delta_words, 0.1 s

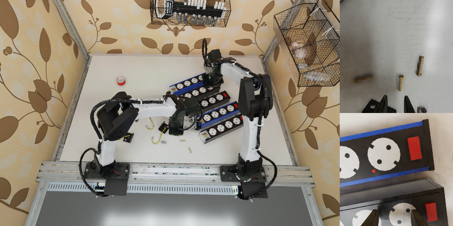R 214 825 650, -8 95 29, 97 0 25, 40. L 32 847 377, 5 100 -1, -7 0 -100, 22. Camera 884, 0 87 50, 100 0 0

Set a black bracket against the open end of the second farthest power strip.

R down 5 near 2 tipnear 1 close 1 L right 4 up 5 near 4 cw 1 tipright 2 close 1
